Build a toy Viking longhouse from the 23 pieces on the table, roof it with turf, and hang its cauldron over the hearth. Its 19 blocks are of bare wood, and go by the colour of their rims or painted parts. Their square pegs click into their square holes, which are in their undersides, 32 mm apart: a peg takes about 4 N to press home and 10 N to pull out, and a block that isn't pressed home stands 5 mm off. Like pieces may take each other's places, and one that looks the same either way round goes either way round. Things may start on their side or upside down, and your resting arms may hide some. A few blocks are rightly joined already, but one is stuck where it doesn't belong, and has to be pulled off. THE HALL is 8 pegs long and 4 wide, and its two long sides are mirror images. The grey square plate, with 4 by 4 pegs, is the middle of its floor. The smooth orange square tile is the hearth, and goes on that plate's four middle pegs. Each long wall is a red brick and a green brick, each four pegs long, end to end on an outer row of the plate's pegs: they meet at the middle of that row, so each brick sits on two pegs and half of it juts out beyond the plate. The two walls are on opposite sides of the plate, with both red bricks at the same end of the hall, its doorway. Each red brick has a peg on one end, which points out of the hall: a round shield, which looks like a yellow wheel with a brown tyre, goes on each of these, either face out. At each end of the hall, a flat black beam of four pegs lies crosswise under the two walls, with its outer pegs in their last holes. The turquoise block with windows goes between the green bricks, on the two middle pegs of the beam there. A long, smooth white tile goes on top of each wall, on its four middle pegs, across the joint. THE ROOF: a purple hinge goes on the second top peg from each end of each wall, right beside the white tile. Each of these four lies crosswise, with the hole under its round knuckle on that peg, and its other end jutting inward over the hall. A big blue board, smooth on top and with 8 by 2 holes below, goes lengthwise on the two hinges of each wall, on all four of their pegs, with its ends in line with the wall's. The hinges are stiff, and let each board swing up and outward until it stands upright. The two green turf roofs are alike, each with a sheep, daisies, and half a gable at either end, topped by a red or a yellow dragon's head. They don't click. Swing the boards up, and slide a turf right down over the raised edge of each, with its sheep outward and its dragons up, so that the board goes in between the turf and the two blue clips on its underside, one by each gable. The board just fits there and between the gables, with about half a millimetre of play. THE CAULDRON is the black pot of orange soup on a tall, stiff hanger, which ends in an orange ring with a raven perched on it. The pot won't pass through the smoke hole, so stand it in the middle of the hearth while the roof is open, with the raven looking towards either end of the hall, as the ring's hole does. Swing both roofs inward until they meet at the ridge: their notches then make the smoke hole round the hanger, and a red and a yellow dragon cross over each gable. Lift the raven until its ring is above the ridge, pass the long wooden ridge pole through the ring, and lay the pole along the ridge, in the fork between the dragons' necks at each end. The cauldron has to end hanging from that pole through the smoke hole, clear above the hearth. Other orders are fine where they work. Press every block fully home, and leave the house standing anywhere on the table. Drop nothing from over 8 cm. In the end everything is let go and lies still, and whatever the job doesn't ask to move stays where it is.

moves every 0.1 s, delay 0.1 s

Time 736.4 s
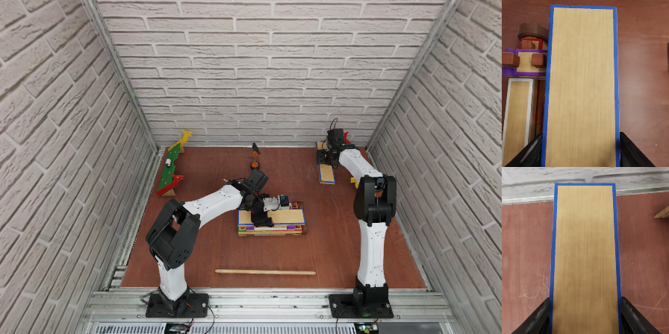C551 R590706432507582556599498489063 L522703353555584501501501400063

R500502499 L499506500
R500502499 L499506500
R500502499 L499507500
R500503499 L499507500
R501503499 L499507500
R500503499 L499507500
R500503499 L499507500
R500503499 L499507500
R500503499 L499507500
R500503499 L499507500
R500503499 L499507500
R500503499 L499507500
R500503499 L499507500
R500503499 L499507500
R500503499 L499507500
R500502499 L499507500
L499507500
L499507500
L499507500
L499507500
L499507501
L499508501
L499509500
L499509501
L499509500
L499509500
L498509501
L498509501
L499509500
L499509500
L499509501
L498509501
L499509500
L499509501
L498509500
L499508500
L499508500
L499505501
L499502501
L499499501
L499496501
L499494501
L499491501
L499491501
L499490501
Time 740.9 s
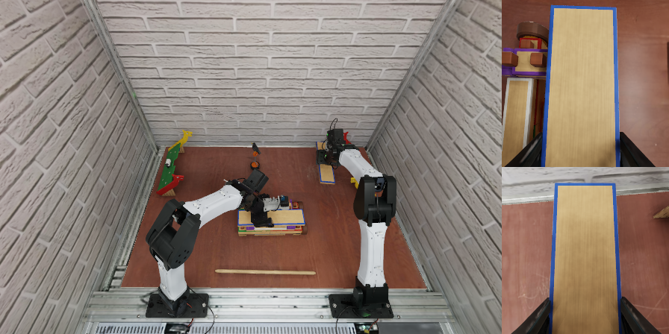C551 R590707432508582556599498489063 L521703353554584501501500400063

L500490502
L500490502
L500490502
L500491502
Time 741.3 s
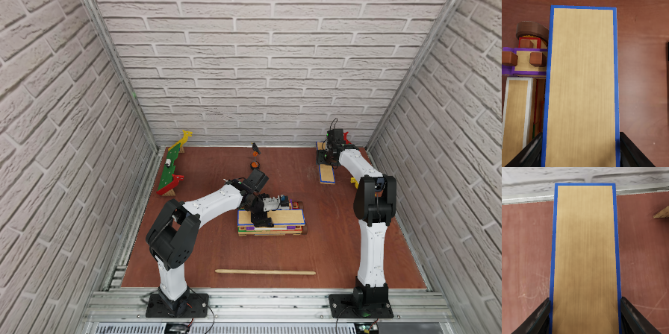C551 R590707431508582556599498489063 L521703353554584500501500400063

L500491503
L500491502
L500491502
L500491502
L500491502
L500491502
L500491503
L501492503
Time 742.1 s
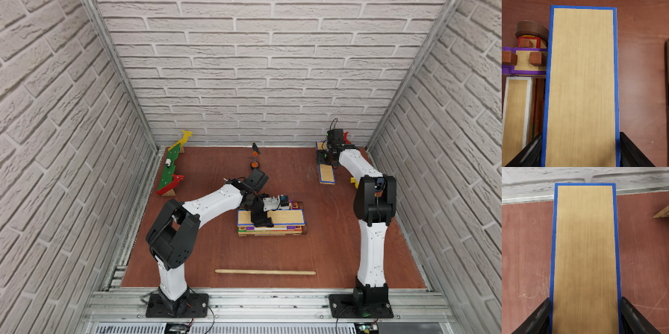C551 R590707431508582556599498489063 L521703352554584500501499400063

L500494502
L500496502
L500497502
L500497502
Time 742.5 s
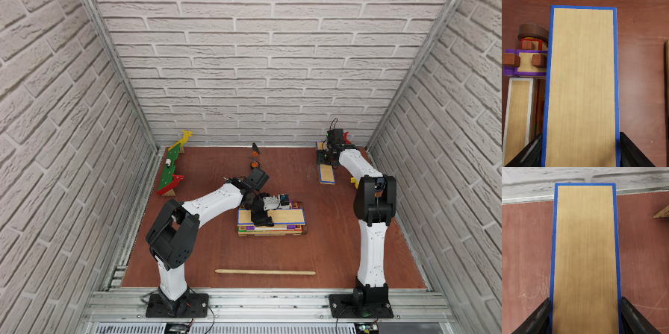C551 R590707431508582556599498489063 L521702353554584500501499400063

L500498502
L500499502
L500500502
L500501502
L500502502
L500502502
L500502502
L500502502
L500502502
L499503501
L499503501
L499503500
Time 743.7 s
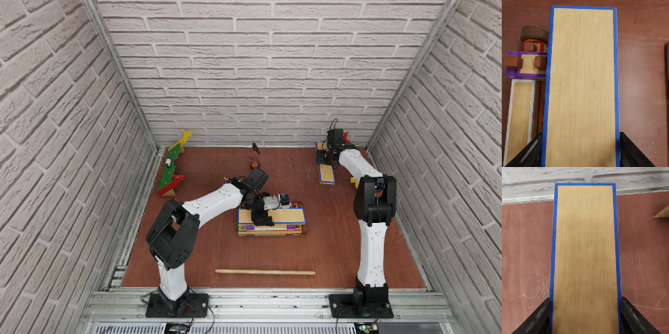C551 R590707431508582556599498489063 L522702353554584501501500400063

L498503500
L498503500
L498503500
L498503500
L498503500
L498503500
L499502500
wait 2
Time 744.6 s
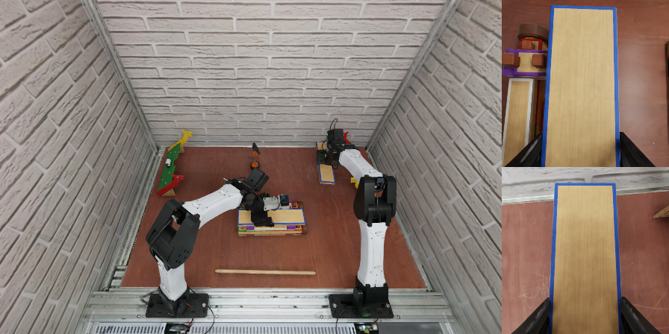C551 R590707431508582556599498489063 L522702353554584500501500400063

hold
L499500501
L499501501
L499502501
L499503500
L499504500
L500505500
L500504500
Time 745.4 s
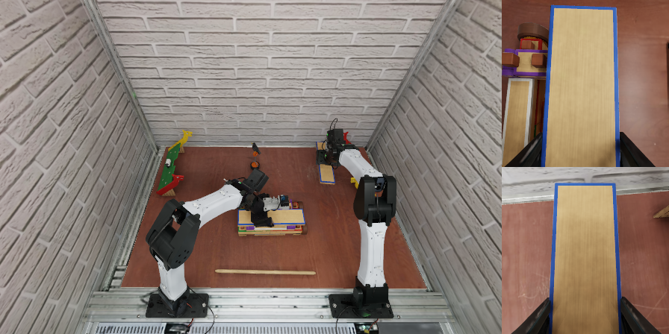C551 R590707431508582556599498489063 L522703353554584501501500400063

L500505500
L500505500
L500506500
L500505501
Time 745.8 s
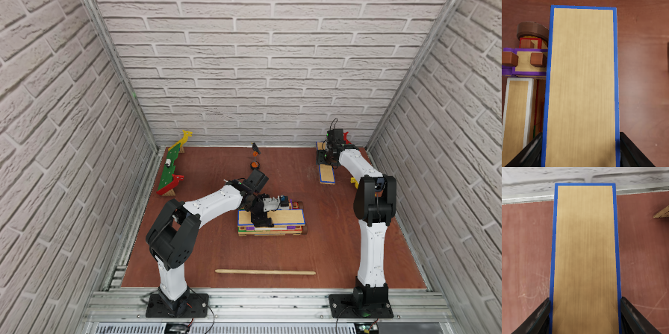C551 R590707431508583556599498489063 L522704353555584501501500400063

L500505501
L500505501
L500504500
L500504501
L500504501
L500504501
L500504500
L500504500
L500504500
L500504500
L500504500
L500504500
L500503501
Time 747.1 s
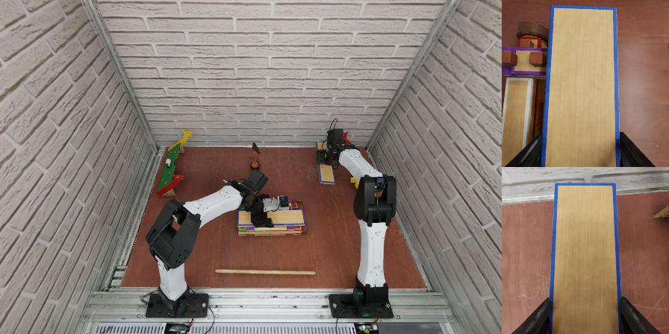C551 R590707431508583556599498489063 L522704353555584501501501400063

L500503501
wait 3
L498505498499500501490
L495508496498500503490
L488518491495500507490
L481527486493499511490
L473537480490499515490
L465548474487499520490
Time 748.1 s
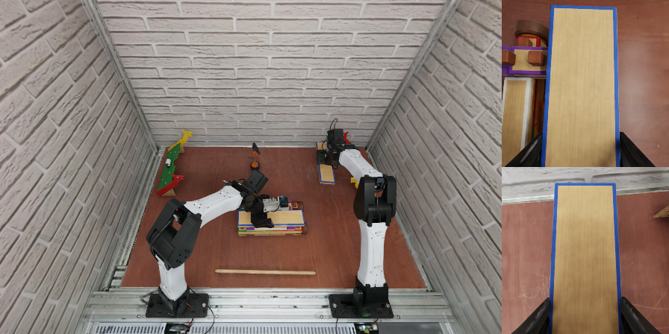C551 R590707431508583556599498489063 L521705353555584501501500400063

L458557470484498524490
L450566464481498529490
L444574459479498533490
L437582453476498537490
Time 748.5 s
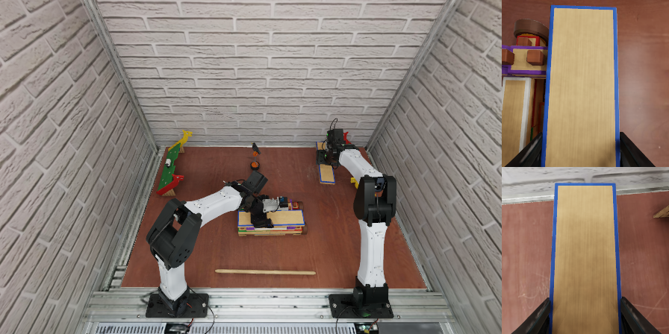C551 R590707431508583556599498489063 L521706353555583500501500400063

L435581452476498537490
L432583451476497539490
L433580451476498538490
L433580450476498538490
L430581450476497540490
L427582448476498542490
L420584446475497545490
L412586444474497549490
L409587442474497551490
L407588441474497552490
L407588440474497552490
L407588441474497552490
L411584443475497550490
L415581446476497548490
L424571452479498543490
L434562458482498537490
L445552466485498531490
L455545473488498526490
L466534480491499520490
L476525485494499514490
L485516492496499509490
L494507498499500504490
L497503500500500502490
L500500502501500500490
L499501501501500501515
L499501501501500501515
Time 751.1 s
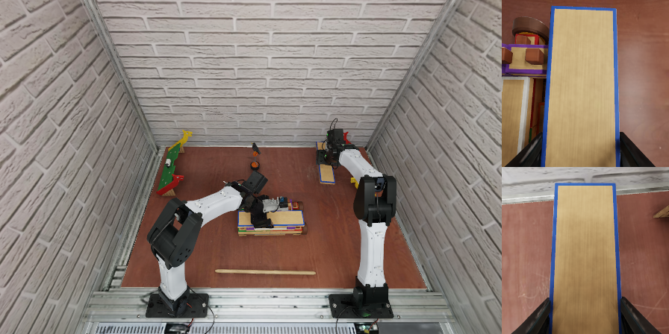C551 R590707431508583556599498489063 L521706353555583500501500400063

L499501501501500501514
L498502501
L497502500
L497502499
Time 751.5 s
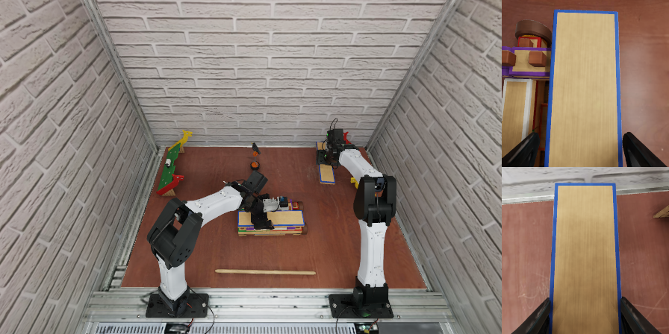C551 R590707431508583556599498489063 L522706353556583501501501400077

L498502499
L497502499
L497502500
L497502500
L497502499
L498502499
L497502499
L497502500
L497502500
L497502499
L498502499
L497502500
L497502500
L497502500
L498502499
L498502499
L497502499
L497502500
L497502500
L497502500
L497502500
L497502499
L498502499
L498502499
L498502499
L498502498497500502511
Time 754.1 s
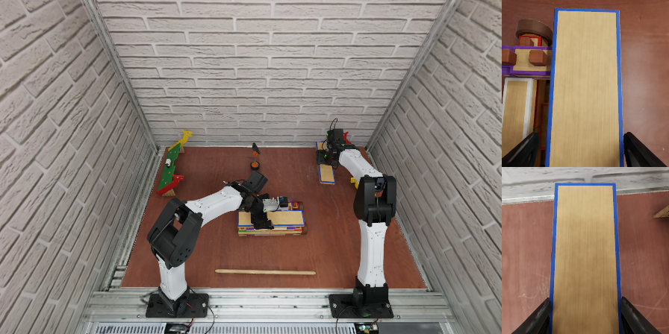C551 R590707431508583556599498489063 L522706354556583501501501400077

L499503497494500503511
L500503496488501505506
L503501495484501506500
L504500492480502507500
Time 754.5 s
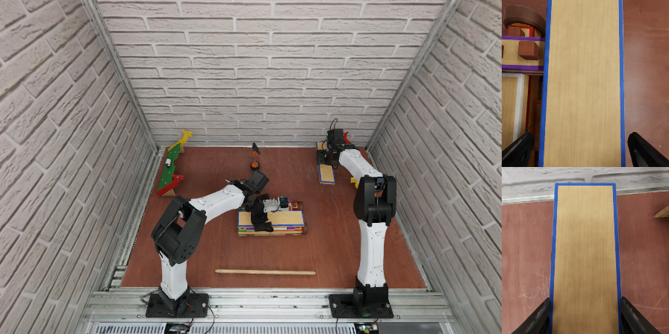C551 R590707431508583556599498489063 L522708353552585496501495400087

L501500486475502508500
L498500482475502508500
L496499480475502508500
L495496477480501506500
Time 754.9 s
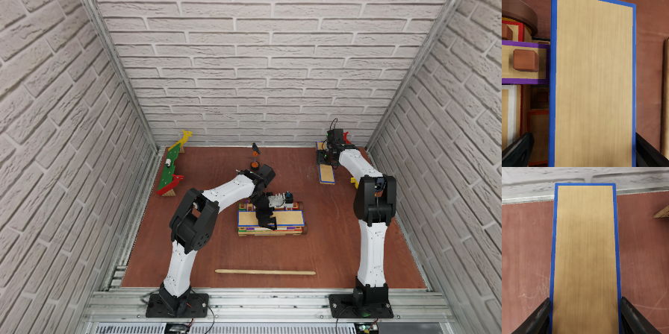C551 R590707431508583556599498489063 L524710354545587481500478402087

L496492479484501504500
L496487480489500502500
L498483483492500500500
L500480485494500499500
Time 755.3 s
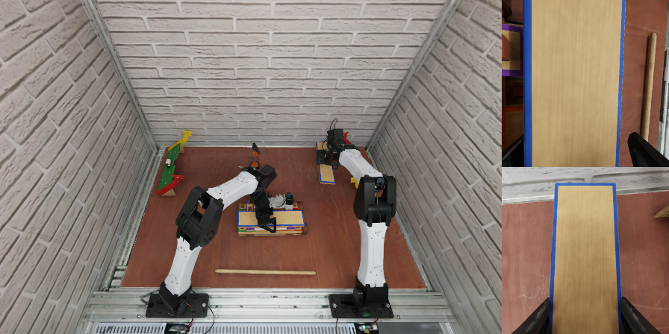C551 R590707431508583556599498489063 L523710350540587470501467406087

L500476486496500499500
L502471485497499498500
L503468484498499497500
L504465481499499497500
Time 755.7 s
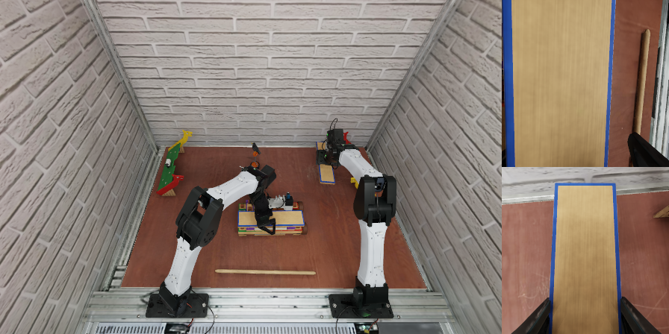C551 R590707431508583556599498489063 L522709348538586467502464407088

L503463478499500496500
L503463474499501496500
L502465471498501497500
L502470470497501497500
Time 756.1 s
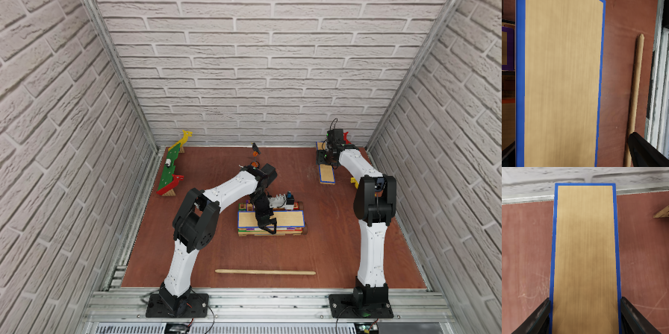C551 R590707431508583556599498489063 L522704347539587470503466406088

L502474470496501498500
L501478471495501498500
L501480473494501498500
L501482475494501498500
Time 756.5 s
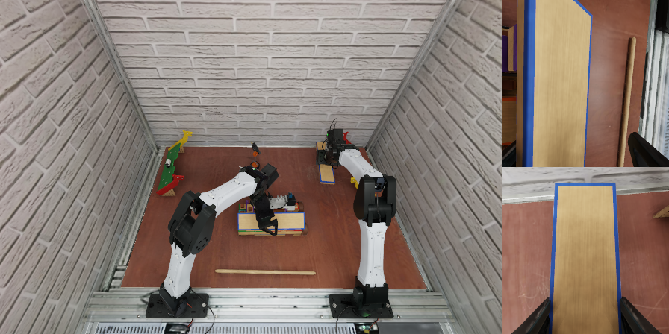C551 R590707431508583556599498489063 L522701344540587472503468405088

L501483476494501498500
L501485479494502498500
L500486481494502498500
L500488488494502498500
L501490494494501498500
L501492499494502498500
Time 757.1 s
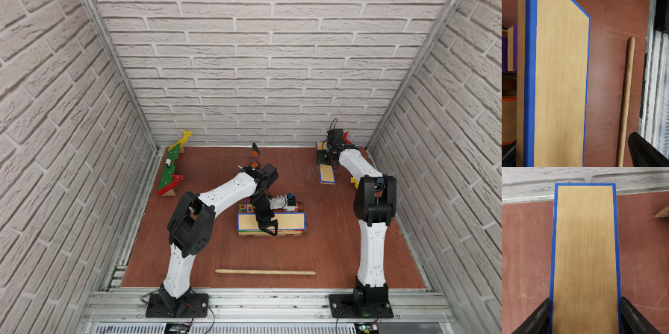C551 R590707431508583556599498489063 L523701344540587472503468405088

L501495504494501498500
L501496503495501498500
L499498503496500498500
L499497502496500499500
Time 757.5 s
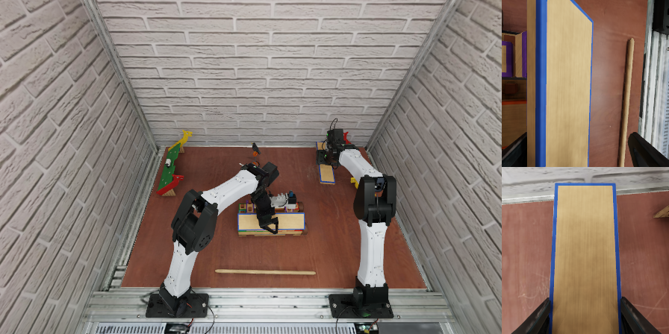C551 R590707431508583556599498489063 L523701346540587469502466406088

L501495500497501498500
L501495499497501498500
L500495496496500498460
L500494496496500498460
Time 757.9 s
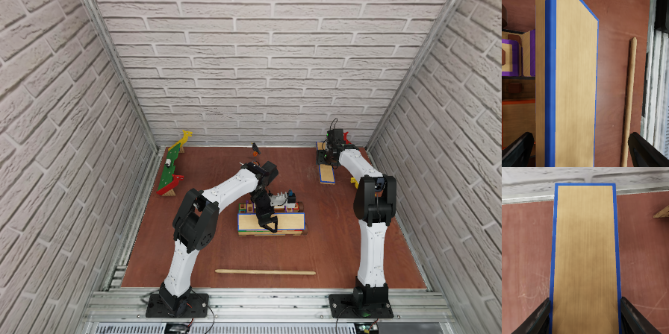C551 R590707431508583556599498489063 L523702347540586469501466406079

L501494496496500499460
L501494493496500499460
L500494492495500499460
L500496491496501500476
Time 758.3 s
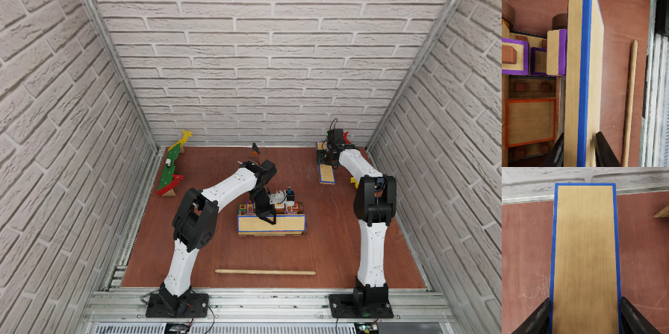C551 R590707431508583556599498489063 L523701347541585467502463407020

L500499501501501500485
L500499502502501500485
L500499502502501500485
L500499501504501500490
L500499501506501500490
L500499499511501500490
L499500497515500501490
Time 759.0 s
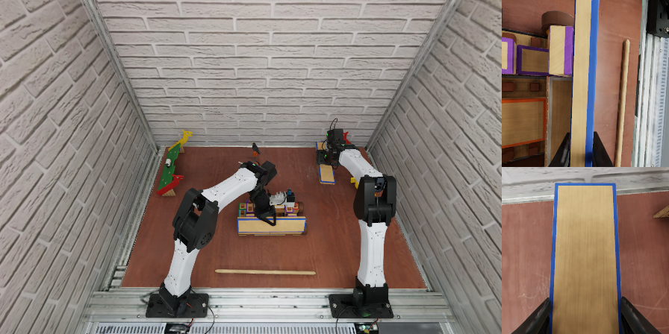C551 R590707431508583556599498489063 L523701346541585466501462407016

L500501496519500501490
L500501497521500501490
L500501497521499501490
L500502498520499501490
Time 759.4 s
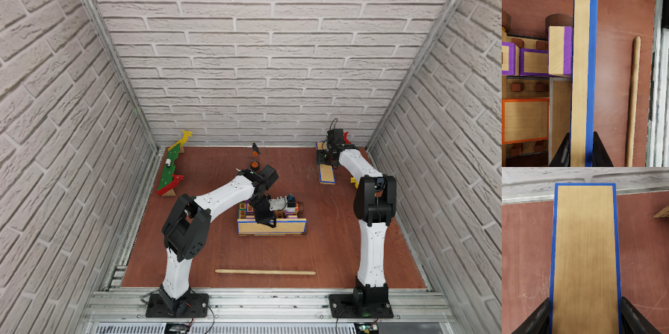C551 R590707431508583556599498489063 L523701345542589481501479402016

L500501499516499501490
L500501500513499501490
L500500500509499502490
L499500500506499502490
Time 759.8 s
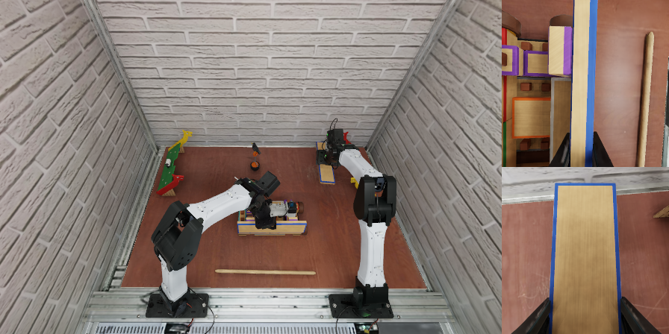C551 R590707431508583556599498489063 L523701343542591493501492400016

L499500500504499502490
L500500500503500501490
L500500500503500501490
R500491498500500498490 L499499500502500501525
R499482495500500495490 L498498501500500500525
R498459487501500489490 L498498501500499500521
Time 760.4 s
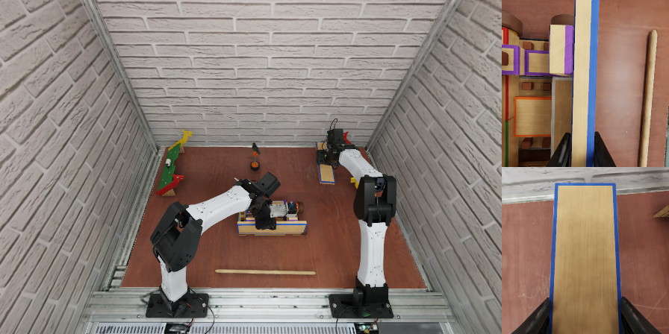C551 R590707431508583555599498489063 L522701344541591495501494400028

R495435481503499483490 L499498500
R493410472505498478490 L500498498
R495392467507498475490 L500498498
R502388460508500473490 L498494499
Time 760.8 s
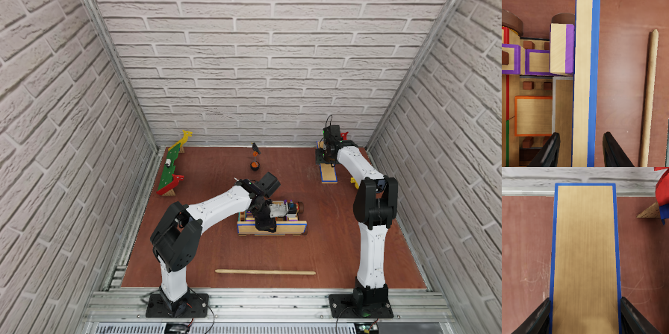C551 R588695426519582555598484491063 L522701344541591495501494400039

R509397453506501472490 L496490499
R514409445502503472490 L492478499
R515417442501503472490 L489465500
R515429446498500475490 L485451511502497501500
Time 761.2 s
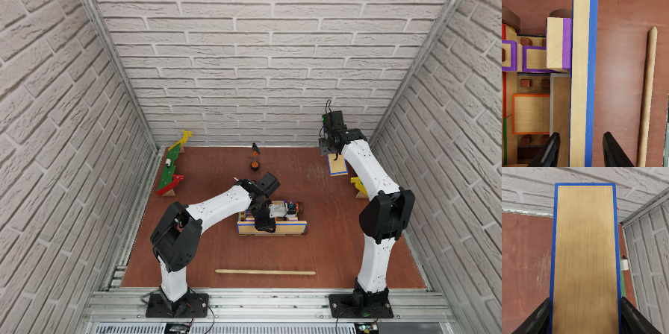C551 R587664414536570562592462490063 L521701343539592494501493400039

R515439449495496478490 L482442518503493502500
R510468469487485486490 L473451536505485508500
R504495485479475493490 L463468550505477514500
R494522501474461503490 L450490562504469520491
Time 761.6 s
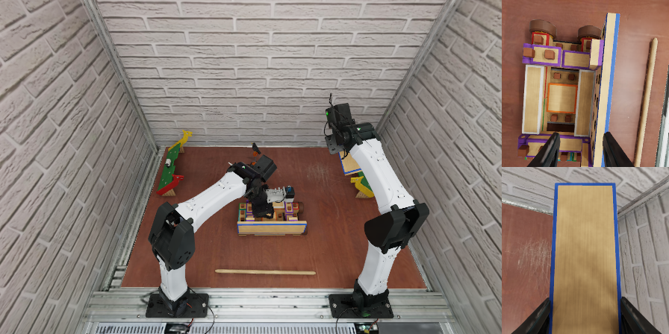C551 R588648403542566562585447499063 L518685353539592503509499400039

R486542511470451511490 L442507568503463524491
R478551514473442517490 L433511567504461526494
R468548512478437523490 L430505565507460526500
R462532505488435528490 L424499561509460525500
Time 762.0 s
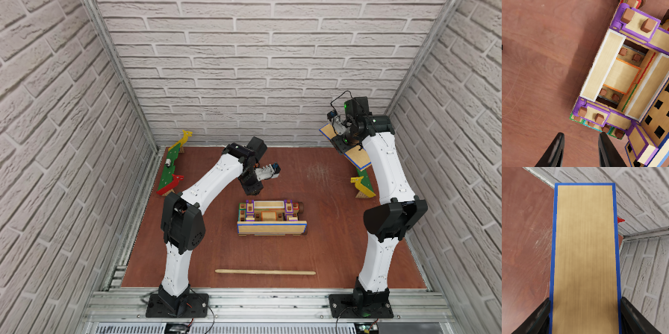C551 R590656408512582556581460543063 L503686376516597517541509409031

R459514501498435532490 L420496558511460525500
R448506493503443531490 L414496551511460525500
R438505487504451528490 L410496546511460526500
R421512477499461521490 L407495538512460526500
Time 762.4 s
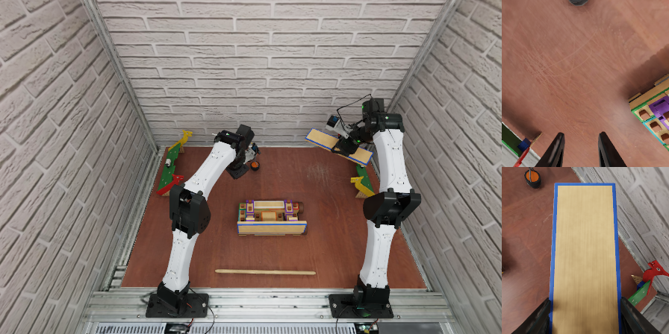C551 R584662412465581546555478581063 L481687397486595528568530433031

R407519473495468515490 L405494533513461527500
R403525466493475509490 L403499525513462528500
R406516461496479506490 L404504522514464528500
R417508455498483505490 L408514515513467527500
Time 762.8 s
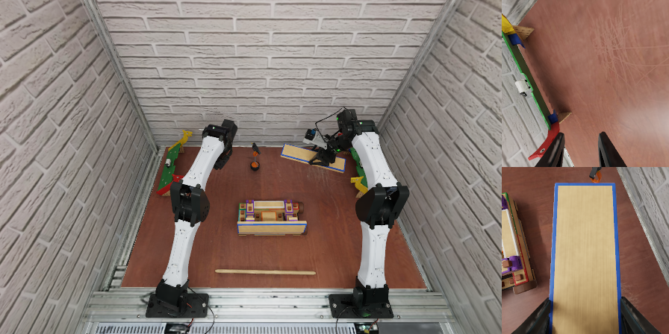C551 R558675404445580523529492595063 L454688409455585528578553465031

R426505455499487504490 L414519514514470526500
R434511450498488502490 L429520511513477522500
R439519446497489501490 L443519511513483518500
R448524444497490499490 L462512508510490513500
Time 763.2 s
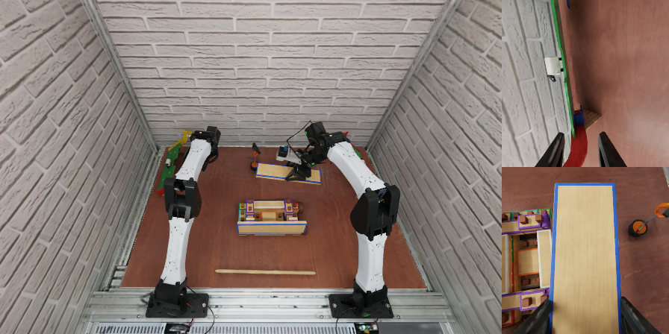C551 R534682389442581510512496599063 L428697412432571518570570490031

R455525445497491499490 L475503509509494509500
R469522459499494500490 L485493509509497506500
R479519472500497501490 L490491506507498505500
R490513486 L492492502504498504500
